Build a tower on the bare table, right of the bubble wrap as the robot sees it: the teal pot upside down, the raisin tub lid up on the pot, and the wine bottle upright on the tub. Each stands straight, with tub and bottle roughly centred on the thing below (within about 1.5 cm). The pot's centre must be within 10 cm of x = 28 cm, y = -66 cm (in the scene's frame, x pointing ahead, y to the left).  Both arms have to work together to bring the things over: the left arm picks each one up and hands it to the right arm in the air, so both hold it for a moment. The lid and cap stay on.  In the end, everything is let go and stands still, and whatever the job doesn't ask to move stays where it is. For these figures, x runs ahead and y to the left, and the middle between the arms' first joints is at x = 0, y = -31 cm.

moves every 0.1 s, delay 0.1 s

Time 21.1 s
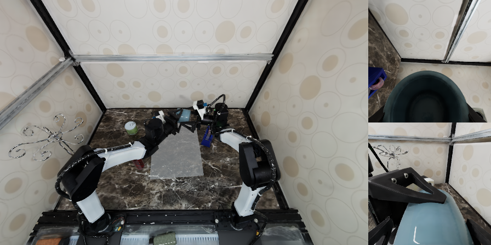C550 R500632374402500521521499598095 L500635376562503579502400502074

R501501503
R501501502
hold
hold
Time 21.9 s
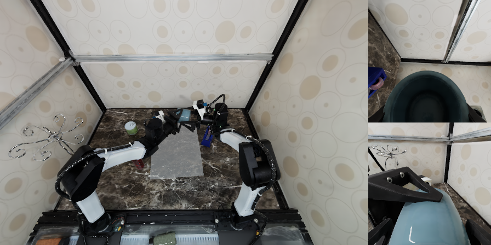C550 R500632375403501523523500597094 L500635376562503579502400502074

R500500500500500500486
R500500500500500500486
R500500500500500500486
R500500500500500500486
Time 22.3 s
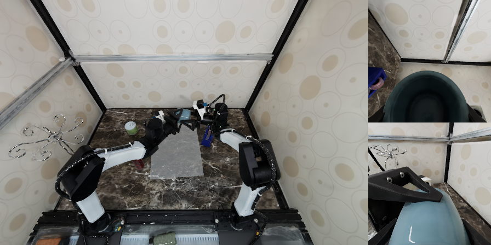C550 R500632375403501523523500597073 L500635376562503579502400502074

R500500500500500500486
R499500499500499500493
R500500499500499500493 L500500500500500500522
R500500499500500500493 L500500500500500500522
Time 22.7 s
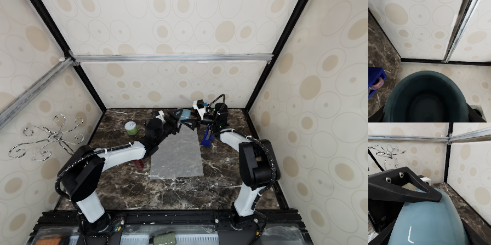C550 R500632375403501523523500597073 L500635376562503579501400502076

L500501500500500501516
R500497499 L501506501
R507497497 L496506494
R513497496 L490506487
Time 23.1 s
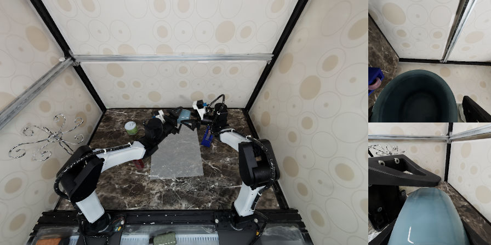C550 R500633376403501523523501597073 L499634376562501579500400501094

R525497493 L481507479499499503500
R536498490 L476508475498498504500
R544502485503504495490 L473511483497494508500
R545505480504506491490 L472513493495491512500
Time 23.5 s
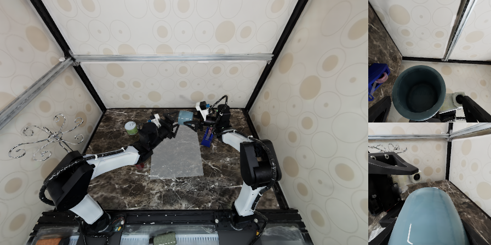C550 R508637375403503525525506597073 L492633368561502579501400502095

R529498478506503491490 L480521501494491513500
R521502474506502488490 L479539507489489519500
R521512473505503485490 L475550511486487523500
R525520473503504481490 L469553514484484526500
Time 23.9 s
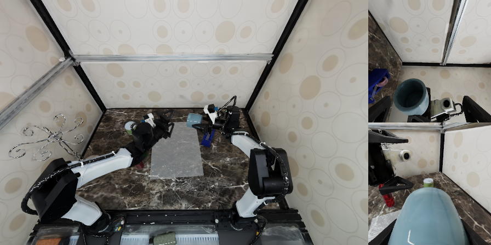C550 R516639370406513530531501595073 L487633368554508584509400504095

R527523472502505478490 L465547515484483527500
R526523472501503477490 L464541516485482527500
R525521472501502476490 L464538516486483527500
R525516474501500476490 L463540515485483527500
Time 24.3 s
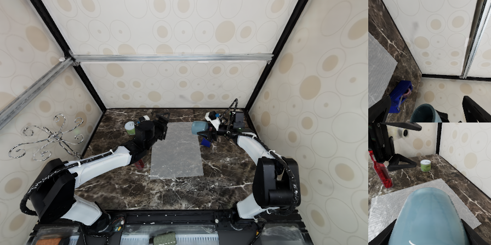C550 R523647365412532535536497593073 L479640371540524589524404516095

R525511475502498477490 L462544515484482528500
R525508476503497477490 L462548515483482529500
R525508475502496477490 L462554514481482530500
R525508475501495478490 L460556513480483531500
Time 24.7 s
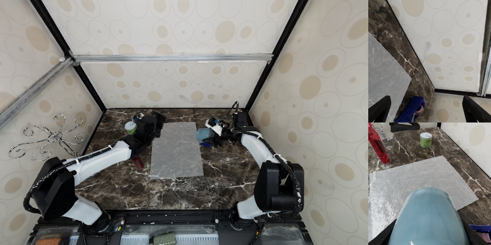C550 R531655358424555533535491593073 L470644377517538591539413529095

R526506476500494478490 L458554511480483531500
R526506477499494478490 L457551510481483531500
R526506478499494478490 L457549508481483530500
R525508478498493479490 L457548507481483531500
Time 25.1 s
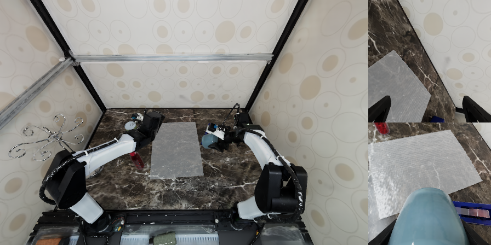C550 R537660354435571529529488595073 L462650381497548588548424543095

R526508479497493479490 L456547506480483531500
R526509482497492480490 L455546505480483531500
R525511484496492480490 L454546504480483531500
R524515486494492480490 L452545502480483532500
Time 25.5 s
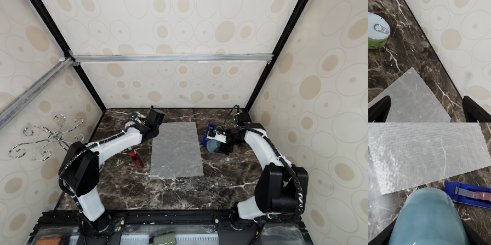C550 R545665349453585523520485597073 L451658386471554579554442560095

R524519487492492480490 L452544500480483532500
R522523490491491480490 L452542499480483532500
R521523491491491479490 L452540499480484532500
R519523493492490480490 L452539498480484532500
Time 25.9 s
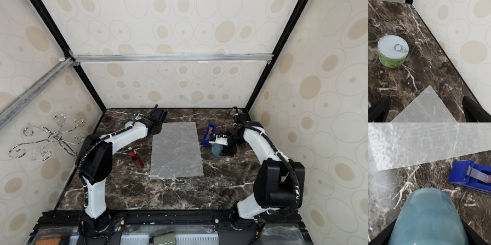C550 R553673348470595514512490599073 L441665391449554567555460573095

R516520493492491481490 L453537496481485531500
R514514494494493486490 L461531492483488526500
R512510495495494488490 L466527490484490524500
R510508496496494490490 L470523490485491522500
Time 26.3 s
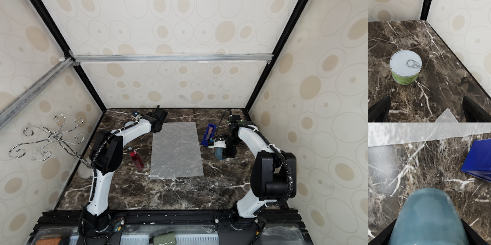C550 R557680347486599506505495600073 L432671393433548556552476582095

R507507497496494491490 L473522492486492521500
R506506497496494493490 L474524491486493519500
R504504497497495495490 L477524490486494517500
R504503497497496495490 L479522490487495516500
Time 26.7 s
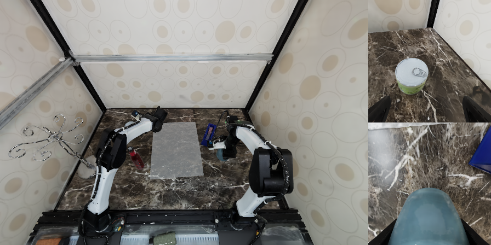C550 R559683347493600503502497600073 L428673394426544551549483586095

R503503497497496495490 L480520491487495516500
R503503496497496495490 L481521491487495516500
R504503496497496496490 L480521491487495516500
R503502496497496497490 L482521490487496515500
